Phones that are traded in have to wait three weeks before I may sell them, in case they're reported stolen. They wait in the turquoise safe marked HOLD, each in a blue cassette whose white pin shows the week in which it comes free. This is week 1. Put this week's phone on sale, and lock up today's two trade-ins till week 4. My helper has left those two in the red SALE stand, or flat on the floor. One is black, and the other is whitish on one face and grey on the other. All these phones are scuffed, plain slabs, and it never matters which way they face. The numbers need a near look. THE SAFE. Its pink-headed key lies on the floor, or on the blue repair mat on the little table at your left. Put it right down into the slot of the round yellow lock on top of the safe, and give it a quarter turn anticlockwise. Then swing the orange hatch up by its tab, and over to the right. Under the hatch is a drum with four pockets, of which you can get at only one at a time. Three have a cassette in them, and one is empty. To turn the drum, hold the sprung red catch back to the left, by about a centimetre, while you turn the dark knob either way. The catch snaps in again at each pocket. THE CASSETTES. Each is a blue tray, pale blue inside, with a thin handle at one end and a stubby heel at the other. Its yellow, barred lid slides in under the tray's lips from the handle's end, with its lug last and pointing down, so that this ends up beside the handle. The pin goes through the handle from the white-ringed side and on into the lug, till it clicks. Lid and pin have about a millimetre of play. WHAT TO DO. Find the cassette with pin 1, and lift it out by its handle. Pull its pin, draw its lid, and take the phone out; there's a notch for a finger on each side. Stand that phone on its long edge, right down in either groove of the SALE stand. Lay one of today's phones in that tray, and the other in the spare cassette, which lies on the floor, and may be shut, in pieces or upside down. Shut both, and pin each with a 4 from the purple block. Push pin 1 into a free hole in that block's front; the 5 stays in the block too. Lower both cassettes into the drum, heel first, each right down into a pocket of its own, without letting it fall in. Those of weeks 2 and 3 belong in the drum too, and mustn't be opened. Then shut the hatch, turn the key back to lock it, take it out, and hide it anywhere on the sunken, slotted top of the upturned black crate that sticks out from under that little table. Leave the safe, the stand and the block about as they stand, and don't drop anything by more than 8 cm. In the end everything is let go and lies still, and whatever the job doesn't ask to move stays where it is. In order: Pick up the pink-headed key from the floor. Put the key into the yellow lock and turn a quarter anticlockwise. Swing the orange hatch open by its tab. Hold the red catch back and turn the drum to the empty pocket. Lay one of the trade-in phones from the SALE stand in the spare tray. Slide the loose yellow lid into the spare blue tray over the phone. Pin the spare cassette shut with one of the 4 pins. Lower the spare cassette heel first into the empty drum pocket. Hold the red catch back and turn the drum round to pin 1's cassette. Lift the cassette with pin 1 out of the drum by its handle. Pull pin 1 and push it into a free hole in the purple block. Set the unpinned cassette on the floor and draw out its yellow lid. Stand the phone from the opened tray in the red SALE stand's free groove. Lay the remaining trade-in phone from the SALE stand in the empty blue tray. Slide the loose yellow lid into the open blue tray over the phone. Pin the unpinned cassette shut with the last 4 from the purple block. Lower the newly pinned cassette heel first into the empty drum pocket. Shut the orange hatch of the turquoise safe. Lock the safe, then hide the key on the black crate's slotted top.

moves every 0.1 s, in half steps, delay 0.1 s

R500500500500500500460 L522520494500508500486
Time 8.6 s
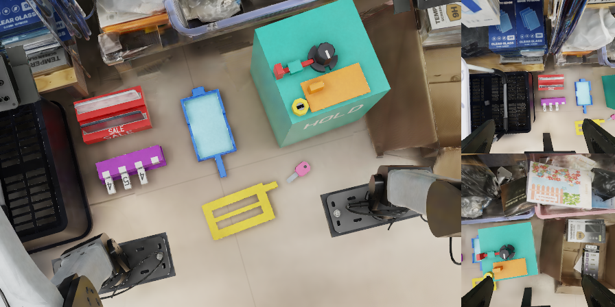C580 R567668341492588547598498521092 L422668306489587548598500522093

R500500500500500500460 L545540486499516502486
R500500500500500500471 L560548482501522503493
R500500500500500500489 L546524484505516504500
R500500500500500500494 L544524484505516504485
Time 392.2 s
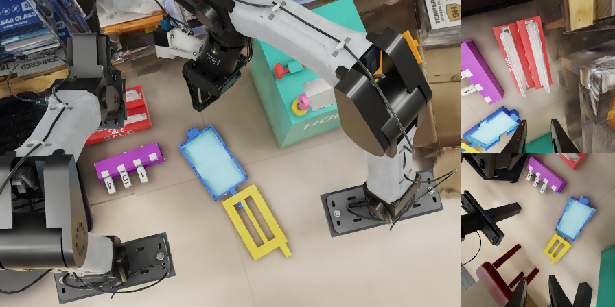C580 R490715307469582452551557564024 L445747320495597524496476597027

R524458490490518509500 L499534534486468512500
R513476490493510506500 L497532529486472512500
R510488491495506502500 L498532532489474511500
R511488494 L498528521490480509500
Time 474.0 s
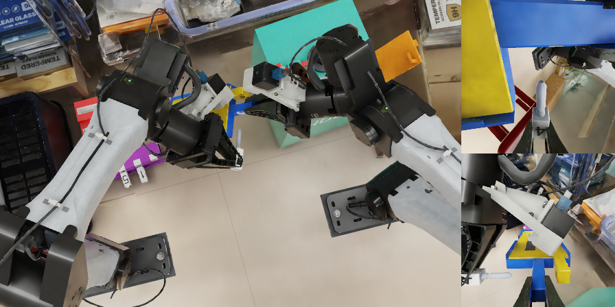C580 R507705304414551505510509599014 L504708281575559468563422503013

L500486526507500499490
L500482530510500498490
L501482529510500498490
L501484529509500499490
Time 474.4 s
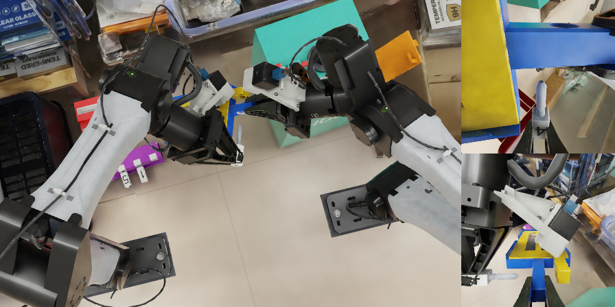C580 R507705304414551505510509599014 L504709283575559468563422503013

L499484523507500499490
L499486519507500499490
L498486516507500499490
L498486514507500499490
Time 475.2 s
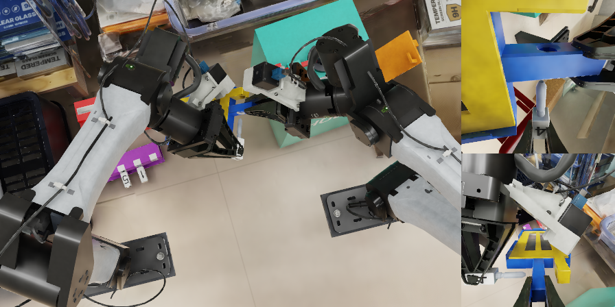C580 R507705304414551505510509599014 L504707286575559469562422502013

L498498504
hold
hold
hold
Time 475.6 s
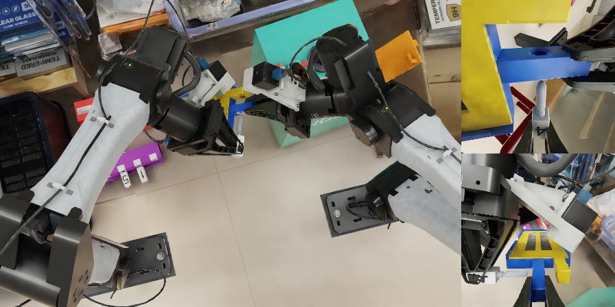C580 R507705304414551505510509599014 L504707287575559470562421501013

L498500504
L500502506
L500502511
L500504511
L500504511
L502504512
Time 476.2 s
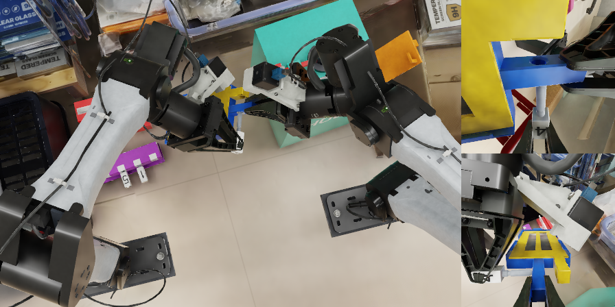C580 R507705304414551505510509599014 L504707288575559470562421501013

L502504516
L502502520
L502502522
L501502524
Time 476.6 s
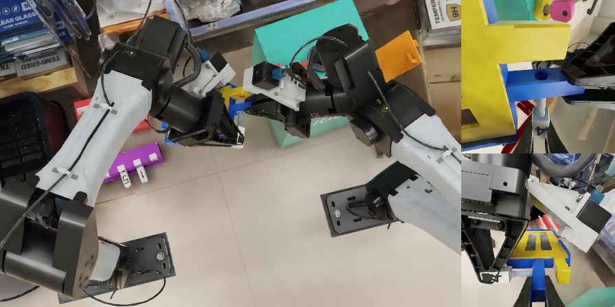C580 R507705304414551505511508599014 L505707290575559470562422501013

L503502525
R500500496 L502500527
R499498491498494504490 L502500522
R498496488498494506490 L501500524
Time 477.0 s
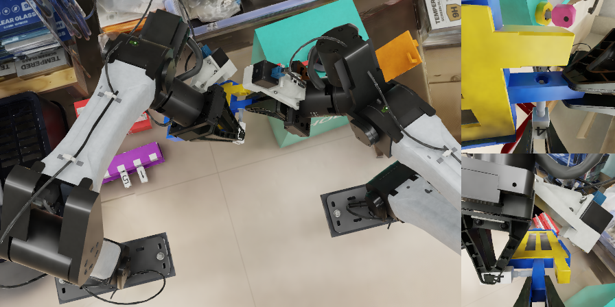C580 R507705305415552507513507599014 L505708292574559468563422502013

R498498488496494505490 L500500526
R498498488497494503490 L501500529
R499500491 L501502529
R500500494 L500502520
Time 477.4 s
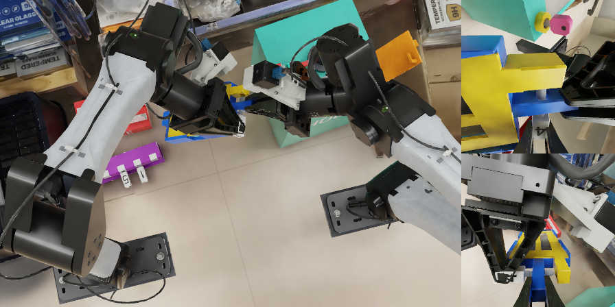C580 R507704305414551506511508599014 L505708295574559469562422502013

L501502513
L501502509
L501502509
L501502509
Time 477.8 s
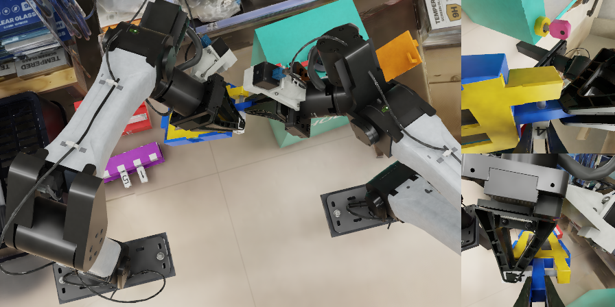C580 R507704304414551504510508599014 L505708296575559469562422501013

L501502509
L501502509
L499502508
L500500506
L500500506
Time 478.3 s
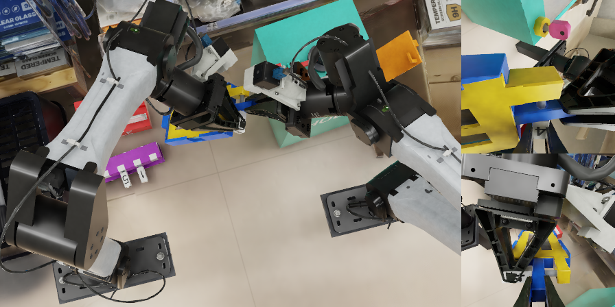C580 R507704304414551505510508599014 L505708297575558469562422502013

L500500506
L500500500
L500500496500500500490
L500500494500500500514
L500500494500500500509
L500500494500500500506
R498496504 L502498490
R498498504 L503498488
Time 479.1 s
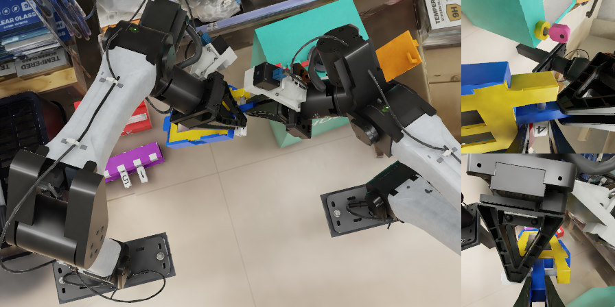C580 R507705304414552504510510599014 L505708297575559470562421501022

R498498504 L503498488
R498498504 L502498490
R498498504 L502498490
R498498504 L502498490
L501498492
L499500493
L499500493
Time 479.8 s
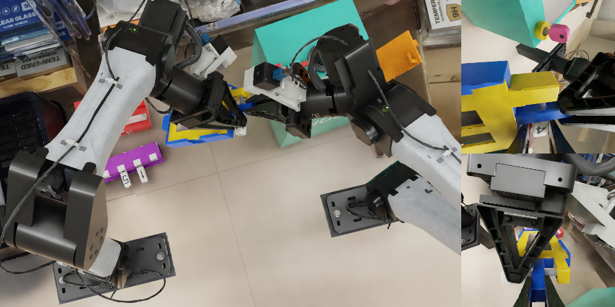C580 R507705304414551504510509599014 L505708297575559470562422501022

L500502494
L500502494
L500502494
L500502496
R500502504
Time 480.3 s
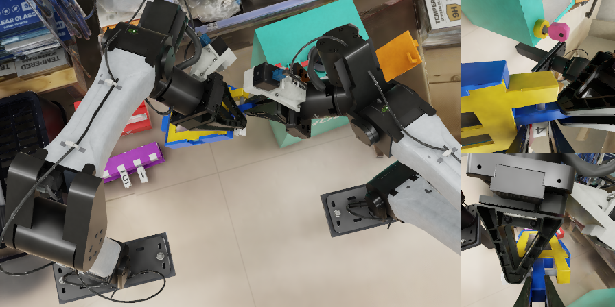C580 R507704304414551503509509599014 L505707297575558470562421502022

R500502504
R500502504
R501502503
R501502503 L493498501
R502502505 L488492504
R503502503 L481486509
R502502505 L476482516
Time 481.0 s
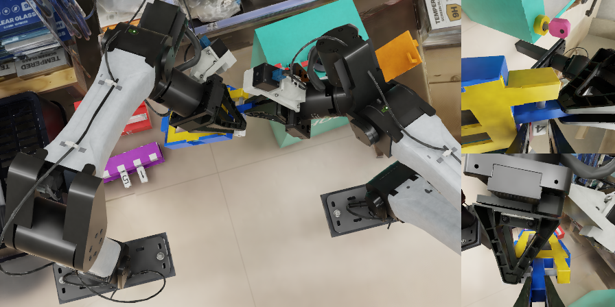C580 R507704303414551503509509599014 L505707295575558468562421503022

R503502503 L468476530511500500500
R503504503 L462470538515502500500
R502504501 L467476543529504497500
L473488543541508495500
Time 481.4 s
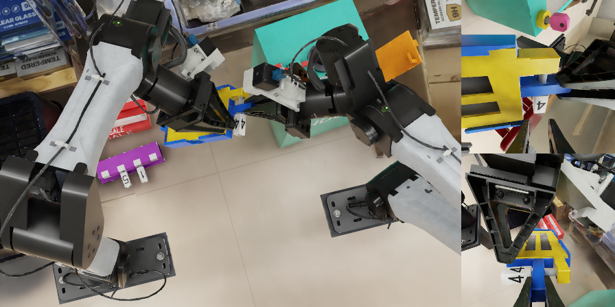C580 R507704304414551503509508599014 L500704296575558468562422504022

R519480506494512493490 L478496538547510496500
R538456514488524486490 L479494535552510494500
R532448516492522488490 L482494523541508495500
R532426526499526491490 L482498518536508496500
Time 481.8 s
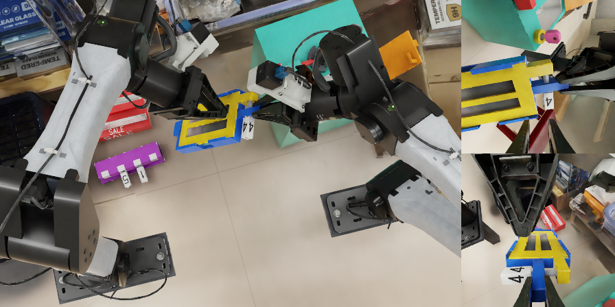C580 R511703303418557504515514598014 L497703301576561478559421485022

R544426520494530489490 L480502522541508495500
R541440515494528489490 L481500520536506498500
R542434518496530490490 L482496518538506496500
R548434514493532486490 L483498521541506495500
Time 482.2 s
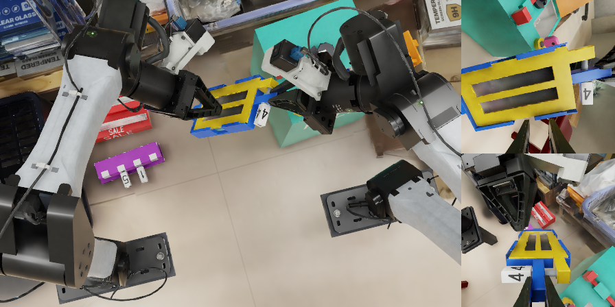C580 R517694305424563513529516594014 L495704303577562486557423470022

R544444514495528487490 L483498519534506497500
R547440517496530488490 L483498519536506498500
R555442514494534484490 L482498523541508495500
R547454513493530486490 L482498518536506498500
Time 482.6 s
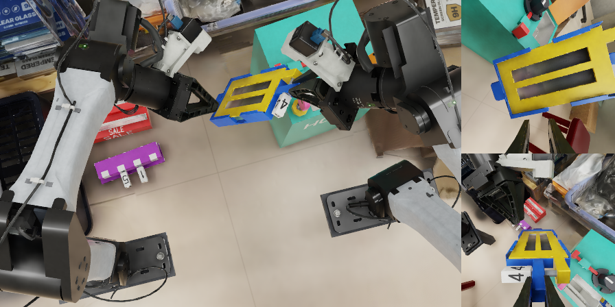C580 R525684306431570520544518588014 L494704305578562495553429455022

R551454519495534485490 L481496520538506496500
R561454519491538481490 L482496523544508494500
R550468516494530484490 L484496517535506495500
R552468520496532483490 L487494516537508494500
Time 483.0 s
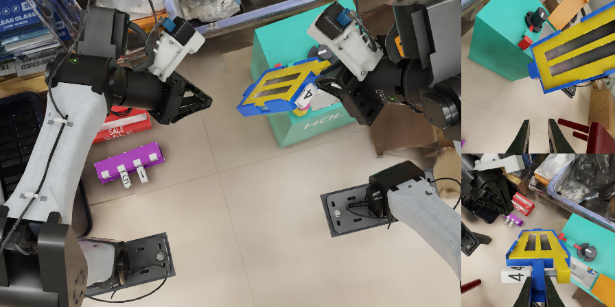C580 R533676307442576527559517579014 L491705307579561504551438440022

R561472515493536480490 L487492521542508492500
R573474517491544475490 L482492523549510492500
R578476522494546474490 L483490521550510490500
R575496523489548474490 L483490521551512491500
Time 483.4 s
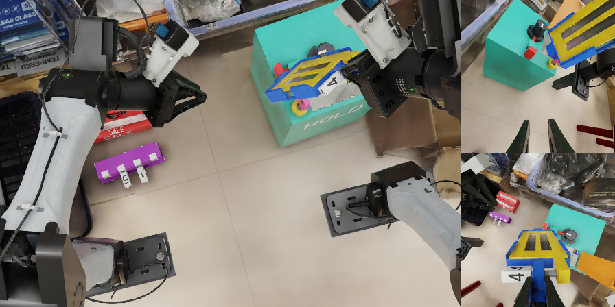C580 R541670309454582534573513567014 L489706310581557514547451427022

R569512522487546475490 L484490517549512492500
R550516515489536480490 L488490512535510493500
R538522512487530484490 L491490511531508493500
R528524510486524488490 L491488511531508493500
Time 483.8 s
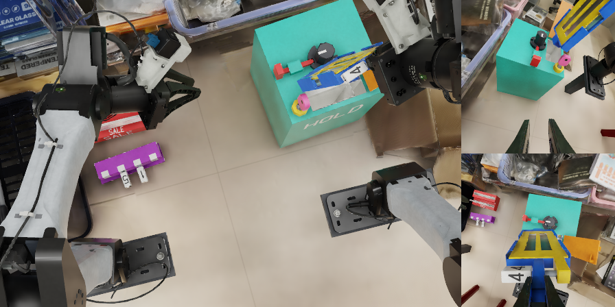C580 R549671312469588536585509552014 L487706313583551522543467416022

R524528510483522489490 L489488511528506494500
R521530507480520490490 L492488510524506495500
R521530502483518489490 L492488510521506496500
R519530501482516490490 L494488508515504495500
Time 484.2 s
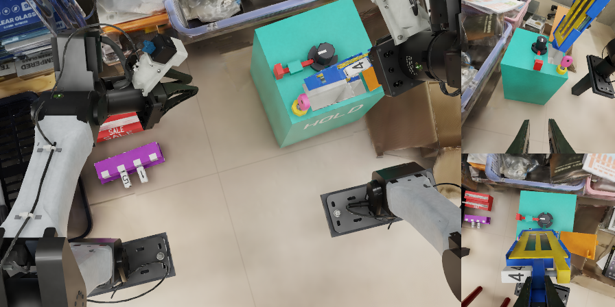C580 R551673314474590534589509545014 L486706314585546526540476411022

R517532501482514490490 L495490507512502496500
R515534500479514489490 L496490505508502497500
R515532495482512490490 L496490505505500498500
R516526494487510490490 L495490507505500498500
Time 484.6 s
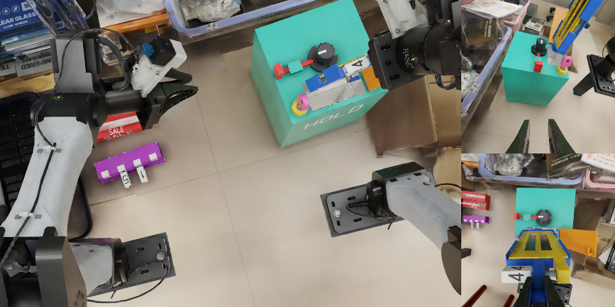C580 R551675315476592530591511540014 L486706314585545526539479410022

R515520491490506492490 L496490505
R515520491490506492490 L498492506
R515520491490504492490 L498492504
R515520491490504492490 L500494504
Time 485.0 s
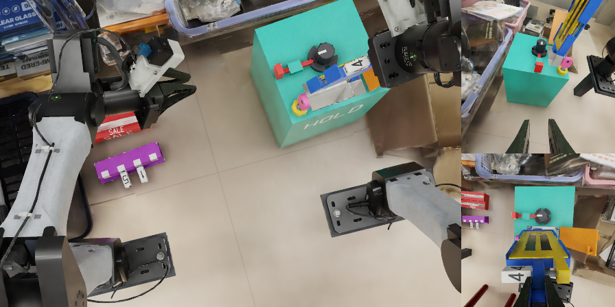C580 R551676315477593529592511538014 L486705314586544526538479410022

R512518492490504492490 L500494504
R508514497494504493490 L500494504
R504508500 L498494504
R502504501 L500494504
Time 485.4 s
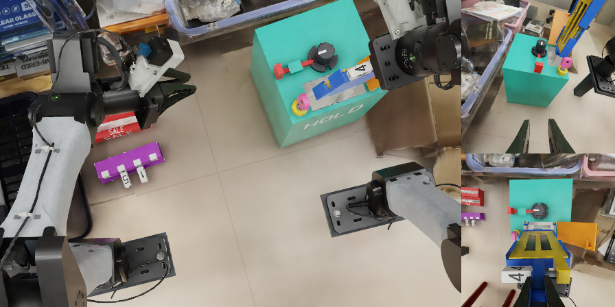C580 R553678314481595526593509536014 L486705314586544527538480410022

L500494504
L500496504
L498496504
hold
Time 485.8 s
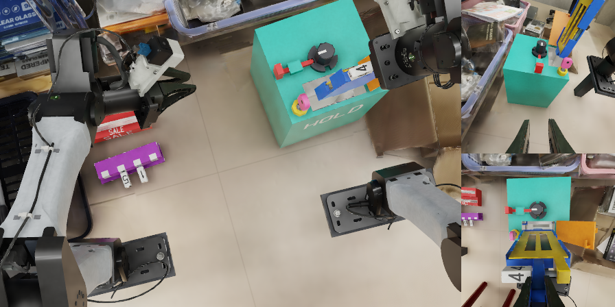C580 R553678314482595526593508535014 L486705315586544527538480410022

hold
hold
hold
R497508507496498498490
R496516514493498497490
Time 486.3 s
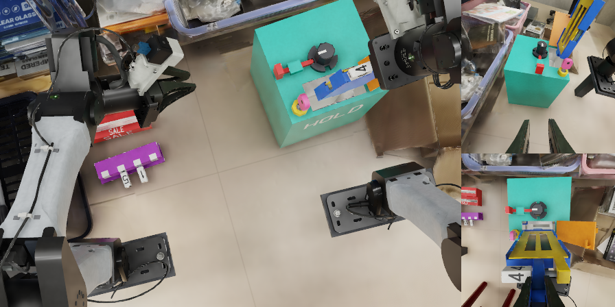C580 R553678314482595526593508535014 L486705315586543527538480410022

R494522519491500496490
R493524521491500496490
R494524524493500497490
R494526524491500496490
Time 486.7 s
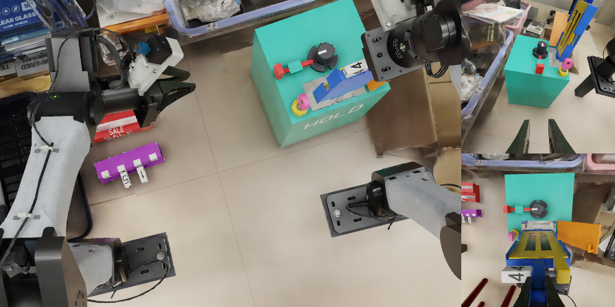C580 R552681317483597520593509535014 L486705315586543527538481410022

R494530519493500497490
R496534516495500496490
R496534509
R498532504
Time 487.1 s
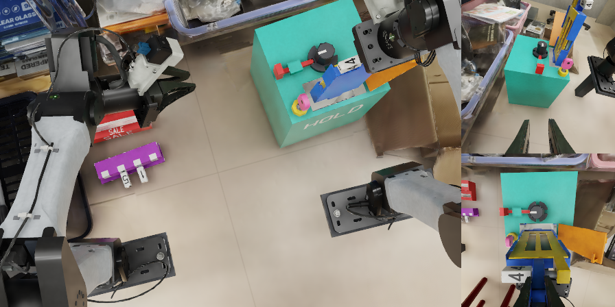C580 R551686320485598516593509535014 L486705315586543527538481410022

R499530502
R500518500
R500512500
R500510500
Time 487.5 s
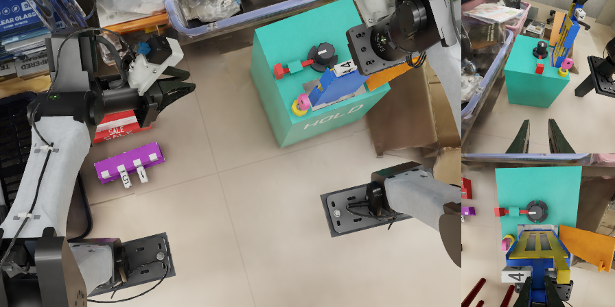C580 R550691320486598514593508535014 L486705315586543527538481410022

R500512500
R501512498
R501512498
R501506498
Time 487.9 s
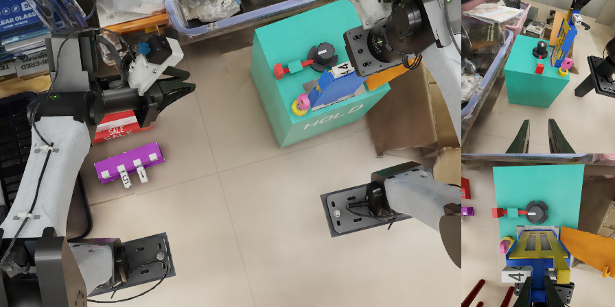C580 R550694320486598514593508535014 L486705315586544527538481410022

hold
R500496500
R500496500
R500496500
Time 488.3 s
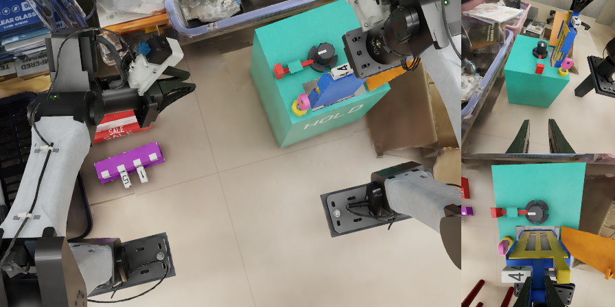C580 R550695320486598514593508535014 L486705315586544527538481410022

R503496499
hold
hold
hold
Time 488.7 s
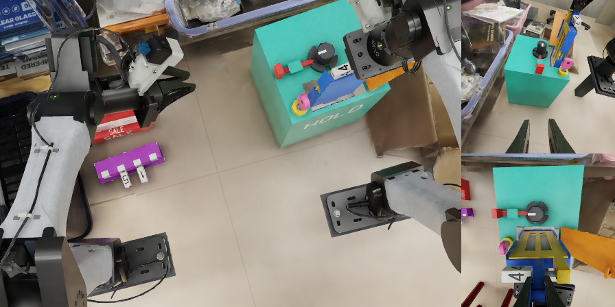C580 R550694320486598516593508535014 L486705315586544527538481410022

hold
R502506501
R502512501
R502512501
R503512499
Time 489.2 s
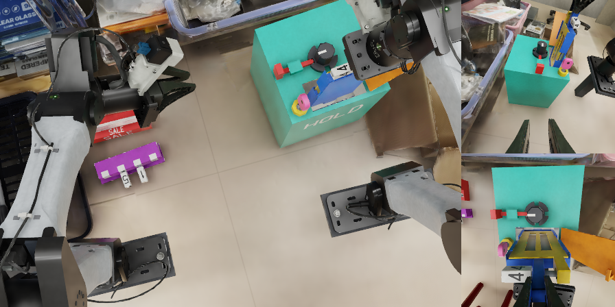C580 R550696320486598516593508535014 L486705315586544527538481410022

R503514499
R503512499
R504510500
R507508503
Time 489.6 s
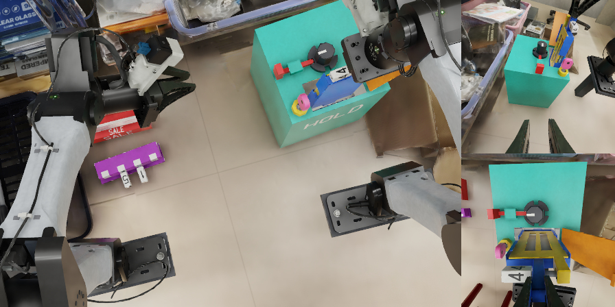C580 R550698320486598516593508535014 L486705315586544527538481410022

R509508504
R512510503
R510510502
R510510502
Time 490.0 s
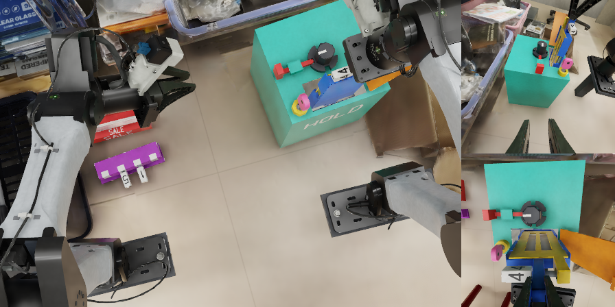C580 R551700321486598516594508534014 L486705315586544527538481410022

R504510502
R500512500502498496490
R498510499
R496510498
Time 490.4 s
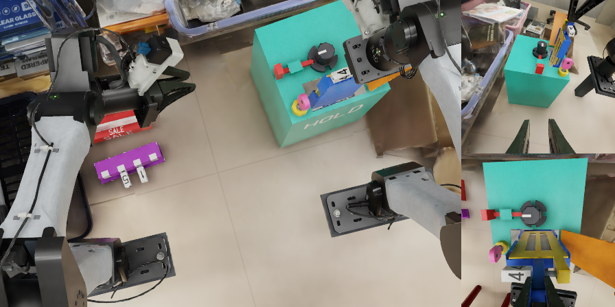C580 R551701321485598516593509535014 L486705315586544527538481410022

R494510498502500494490
R494508498500500494490
R494508498500502494490
R493510497502502494490
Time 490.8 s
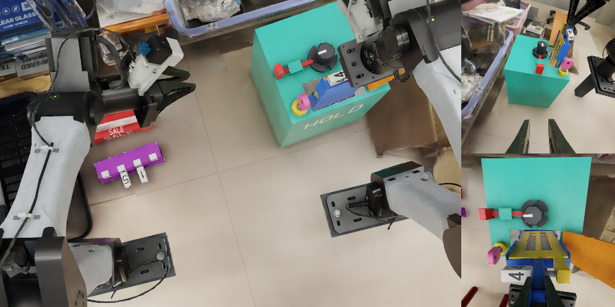C580 R550703320487598516593506536014 L486705315586544527538481410022

R493510497502502494490
R497506497
hold
hold
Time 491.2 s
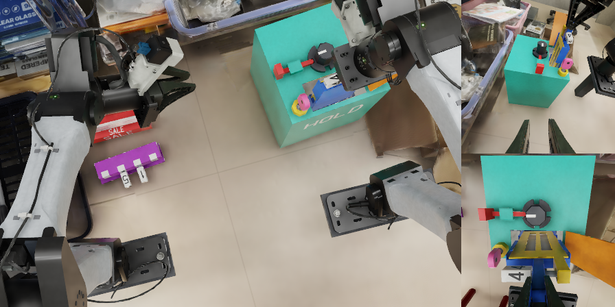C580 R549704319489598517593504536014 L486705315586544527538481410022

hold
R498510499
R494522498502500496490
R492532494
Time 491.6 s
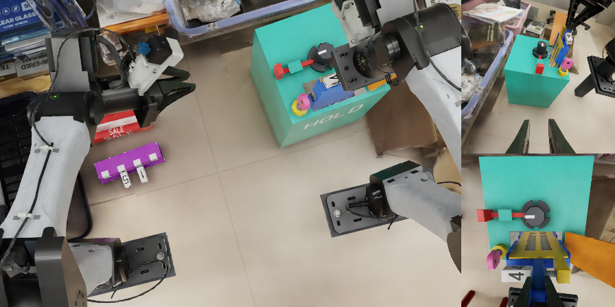C580 R549705320490598518593503536014 L486705315586544527538481410022

R493536495500502496490
R498538495
R500542496
R500544496
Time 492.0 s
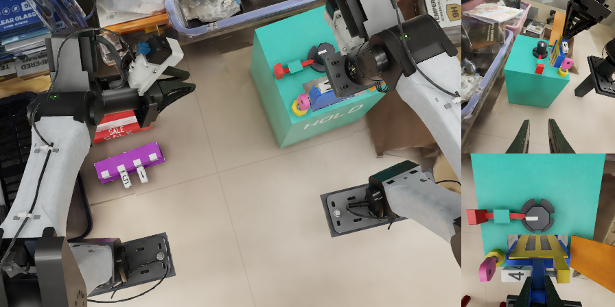C580 R548712319492598519593501536014 L486705315586544527538481410022

R500544496
R502544496
R502546496
R502548496
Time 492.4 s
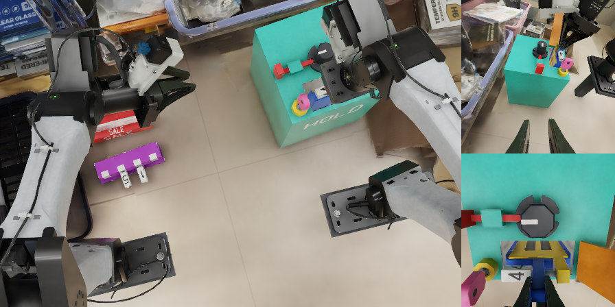C580 R548720319492598519594501535014 L486705315586544527538481410022

R502548496
R501548498
R501544498
R500532500
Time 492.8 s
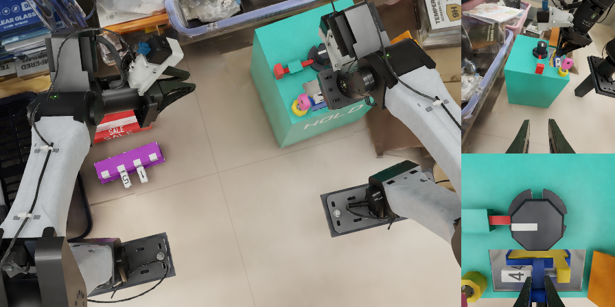C580 R548727319491598520594501535014 L486705315586544527538481410022

R500528500
R499526502
R500528500494498498490
R500520500
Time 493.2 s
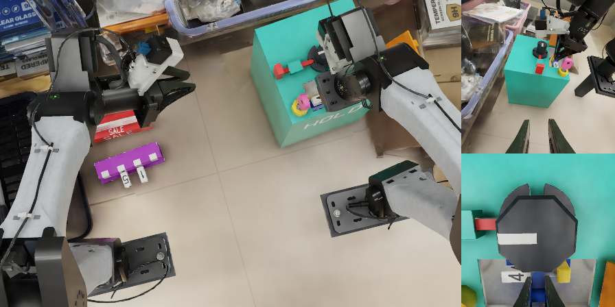C580 R548731319492598519594501535014 L486705315586544527538481410022

R500518500
R500520500
R500524500
R500524500
